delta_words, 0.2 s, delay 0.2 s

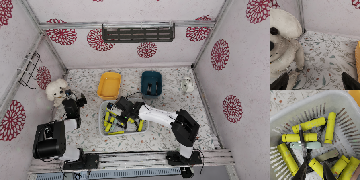R -96 839 354, -48 85 19, 37 0 93, 29. L -402 821 493, -31 30 90, 94 -1 33, 92. Camera 951, 1 83 55, 100 -1 0

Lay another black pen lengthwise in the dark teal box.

R left 15 up 3 near 26 tipaway 1 ccw 7 tipleft 2 open 2 L right 0
